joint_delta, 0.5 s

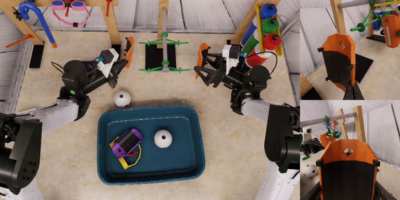R joints -2 137 73 68 -65 19, 527 -180 124, 48 88 4, 85 -45 -25, 73. L joints -11 123 66 47 38 12, 517 93 132, 63 -76 -14, -77 -63 -10, 5. Camera 154 -4 754, 34 1 -94, 2 -100 0

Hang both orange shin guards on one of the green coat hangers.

R517560535613529553487 L500500500500500500495
